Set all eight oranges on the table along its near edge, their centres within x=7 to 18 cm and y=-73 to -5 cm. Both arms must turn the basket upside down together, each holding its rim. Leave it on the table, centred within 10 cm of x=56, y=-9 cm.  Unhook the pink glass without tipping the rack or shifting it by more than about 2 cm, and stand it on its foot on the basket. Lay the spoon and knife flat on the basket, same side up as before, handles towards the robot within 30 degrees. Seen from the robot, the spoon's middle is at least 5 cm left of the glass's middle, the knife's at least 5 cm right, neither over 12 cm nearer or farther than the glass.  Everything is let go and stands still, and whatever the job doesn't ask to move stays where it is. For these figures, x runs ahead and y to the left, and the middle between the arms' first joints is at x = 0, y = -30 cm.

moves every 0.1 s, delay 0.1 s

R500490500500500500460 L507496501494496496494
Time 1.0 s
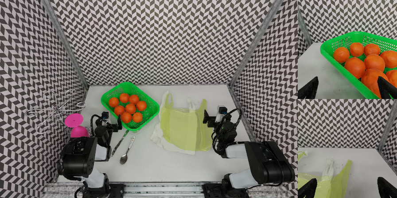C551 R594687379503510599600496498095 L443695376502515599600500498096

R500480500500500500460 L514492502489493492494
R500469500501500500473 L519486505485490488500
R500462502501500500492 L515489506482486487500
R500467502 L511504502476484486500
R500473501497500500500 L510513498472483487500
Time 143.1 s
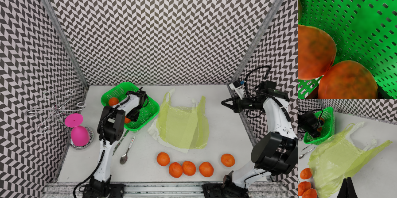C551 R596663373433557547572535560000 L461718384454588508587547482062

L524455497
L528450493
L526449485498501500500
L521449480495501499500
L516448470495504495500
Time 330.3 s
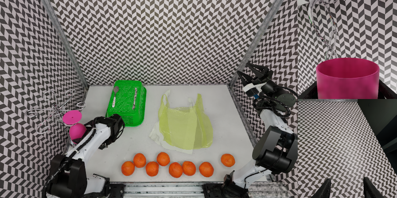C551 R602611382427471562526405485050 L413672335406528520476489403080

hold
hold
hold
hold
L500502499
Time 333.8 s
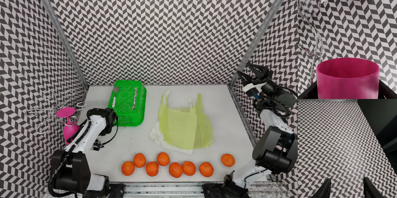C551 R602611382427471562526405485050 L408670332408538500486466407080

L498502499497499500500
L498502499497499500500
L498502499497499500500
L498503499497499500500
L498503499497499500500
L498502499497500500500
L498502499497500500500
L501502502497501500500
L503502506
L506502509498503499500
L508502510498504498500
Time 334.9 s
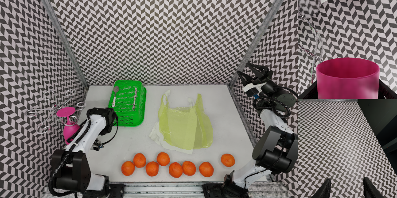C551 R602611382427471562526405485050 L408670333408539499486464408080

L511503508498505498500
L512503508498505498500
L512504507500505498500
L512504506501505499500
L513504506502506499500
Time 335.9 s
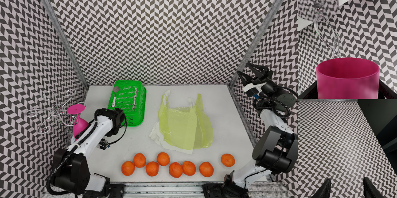C551 R602611382427471562526405485050 L418671337410541515470469410080

L512504503511508503500
L510502504511507503500
L509501505510506504500
L505500504508504503500
L504500504507504504500
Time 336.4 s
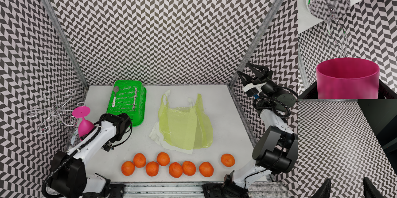C551 R602611382427471562526405485050 L423672338412540527462477410080

L505500503507505504500
L507501503507506504500
L507500503507506503500
L503500503506504503500
L500499502505502503500
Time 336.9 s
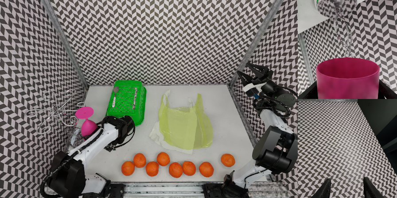C551 R602611382427471562526405485050 L426673339414537534457481412080

L499500502504501503500
L499500501503501503500
L499500501503501503500
L499500501502501503500
L499500501502501503500
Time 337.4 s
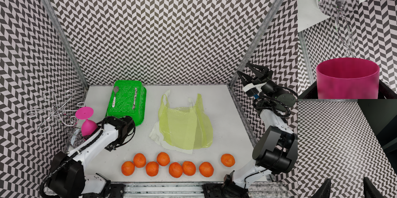C551 R602611382427471562526405485050 L426672339414537535457483411080

L499500501502502503500
L499500501502502503500
L499500501502502503500
L499500501501501504500
L499501501501501504500
L499500501501501503500
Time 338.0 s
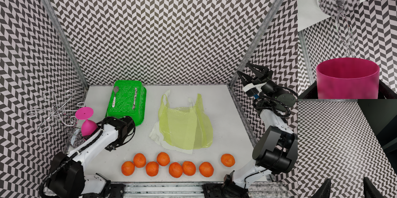C551 R602611382427471562526405485050 L426672339414536535457484411080

L499501501500501503500
hold
L518500514510505497500
L536499527521509490500
L552498536529510484500
L558495541534509478500
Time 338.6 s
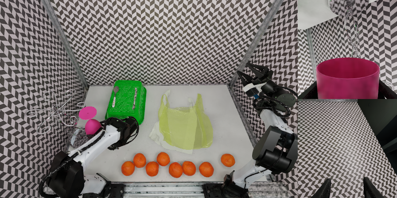C551 R602611382427471562526405485050 L432672342418536544450494413080

L558494539534507474500
L557494536534505470500
L555494534532503467500
L554494534530502464500
L551495533528500461500
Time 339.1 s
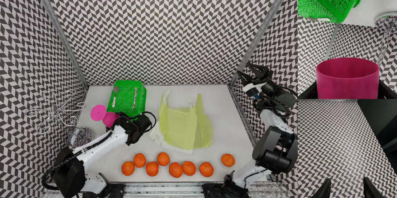C551 R602611382427471562526405485050 L453670354435537566447540425080

L549494533527500459500
L546493534525499457500
L544491535524499456500
L540488537523498455500
L538485539523498454500
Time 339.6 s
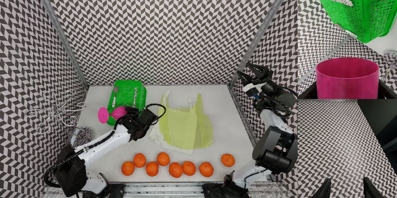C551 R602611382427471562526405485050 L467669363452542577472576441080

L533482541523498453500
L529479544524498453500
L526474546524498452500
L524470548525499452500
L520465550526500452500
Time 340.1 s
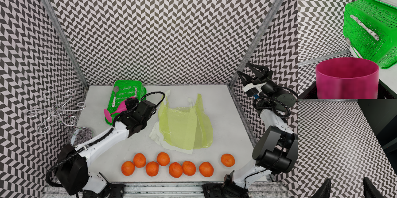C551 R602611382427471562526405485050 L474666375469543584515590459080

L517460552528501452500
L513456553529502453500
L510452553531504454500
L506449553532505454500
L503446552534506455500
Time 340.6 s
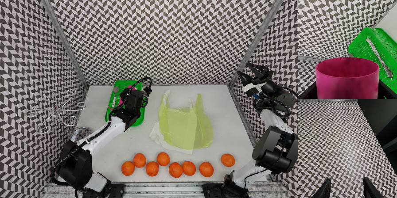C551 R602611382427471562526405485050 L473659393484532593561577484080

L500448550536508456500
L498449548537510457500
L495455545538512458500
L492461541539514459500
L491473533538516462500
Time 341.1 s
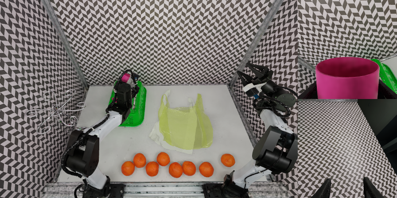C551 R602611382427471562526405485050 L468653410494509599588548501080

L490482525536518465500
L490490514534519469500
L489491506533520472500
L493491497530518477500
L496490492527516482500
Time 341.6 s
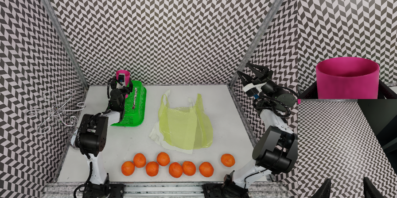C551 R602611382427471562526405485050 L460661422503484599599512499080

L502482488523513489500
L504476487519510493500
L504474487515507497500
L503478489513505498500
L502483490510504499500
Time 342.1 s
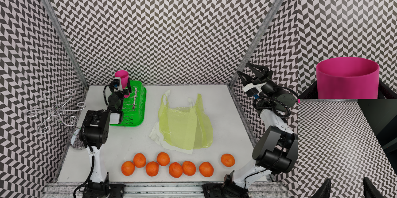C551 R602611382427471562526405485050 L459662422509470595600500491080

L502485491509503499500
L502487491509503500500
L502487491509503500500
L502487492508503500500
L502488492508503500500
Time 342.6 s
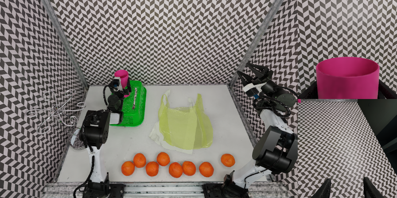C551 R602611382427471562526405485050 L459661422509469595600500491080

L502489492508503500500
L502489492508503500500
L502489492508503500500
L502489492508503500500
L502489492508503500500
L501490493507503500500
L500491495506502500500
L499494496504501500500
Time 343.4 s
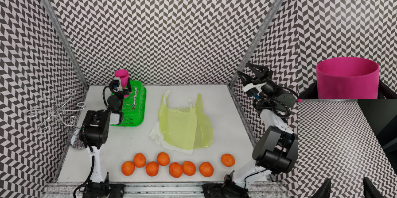C551 R602611382427471562526405485050 L460659421511465593599500489080

L499496497503501500500
L499497498
L499496498
L498496498
L498496498
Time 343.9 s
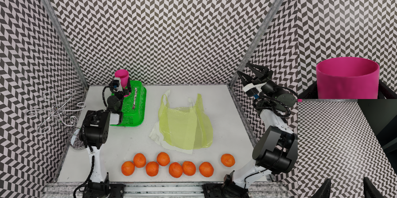C551 R602611382427471562526405485050 L460659420512465593599501488080

L498496498
L498496498
L498496498
L498497498
L499498499
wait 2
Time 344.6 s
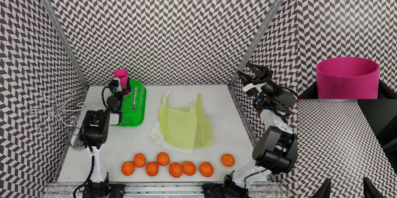C551 R602611382427471562526405485050 L459658420512463592599501488080

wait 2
L500506500
L500511500
L500514500
L500515500
L500508499
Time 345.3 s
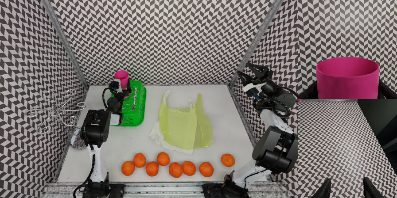C551 R602611382427471562526405485050 L460661420512463592599501488080

L500505499
L500504498
L500503499
L500505499
L500506499
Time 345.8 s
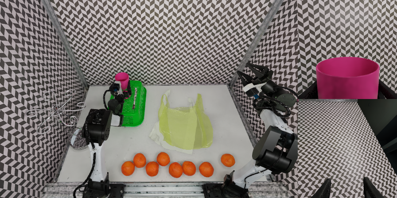C551 R602611382427471562526405485050 L460665420512463592599501488080

L500507499
L500508499
L500505499
hold
hold
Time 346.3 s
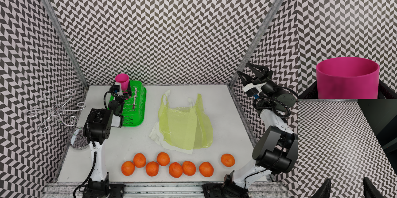C551 R602611382427471562526405485050 L460667420512463592599501488080

hold
L500503500
L500505501
L500506502498500500500
L500508503
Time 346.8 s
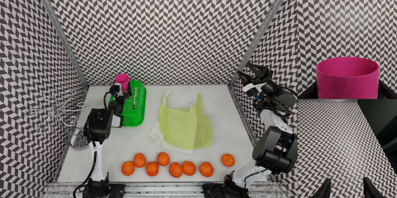C551 R602611382427471562526405485050 L459667420512462592599501487080

L500510504496500500500
L501512505496500500500
L501512505495500501500
L501511505495500501500
L501512506495500501500
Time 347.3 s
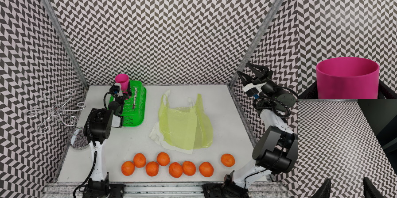C551 R602611382427471562526405485050 L459667420512461591599500487080

L501512506495500501500
L501512505495500501500
L501512506495500501500
L501512506495500501500
L501512506495500501500
L501512506495500501500
L501512506495500501500
L501511506495500501500
L501511505495500501500
L501511505495500501500
L501511505495500501500
L500505502497500500515
L500500500499500500515
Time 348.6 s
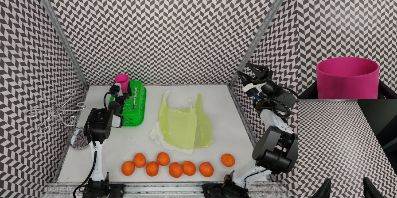C551 R602611382427471562526405485050 L459667420512462592599500487085

L500499499499500500510
L500495497
L500494496
L500494496
L499493489500500500500
L498491481498500500500
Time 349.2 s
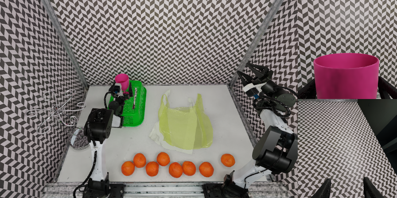C551 R602611382427471562526405485050 L459670420512464593599500487094

L497487474498500500500
L496474470500500500500
L496465469502500500500
L496468468501500500500
L495470463497499501500
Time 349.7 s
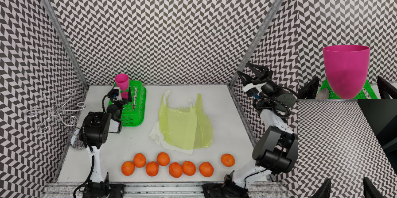C551 R602611382427471562526405485050 L459671411512472595599500487094

L495472458493499501500
L494469455491499501500
L494469455490499501500
L496482470492499501500
L497497485493499501500
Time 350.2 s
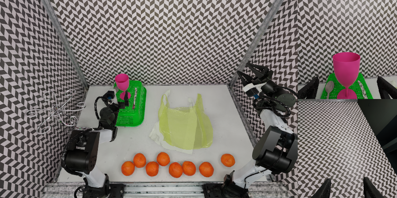C551 R602611382427471562526405485050 L457659395513480597599500487094

L499509497494499501500
L499509498496499501500
L499502497
L499498496
L499496496
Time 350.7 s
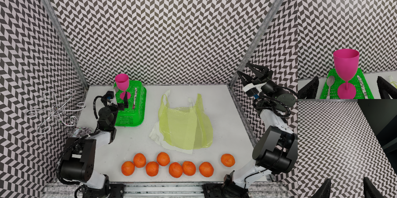C551 R602611382427471562526405485050 L457661393513487598599500487094

L499495496
L499495496
L499495496
L499494496
L499493497
L499493497
L499493497
L499493497
L499493497
L499493497
L499493497
L499493497
L499493497
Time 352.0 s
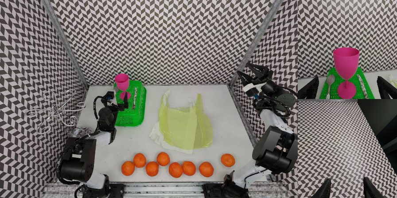C551 R602611382427471562526405485050 L457662393513487598599500487094

L499492497
L499492497
L500492498
L500492498
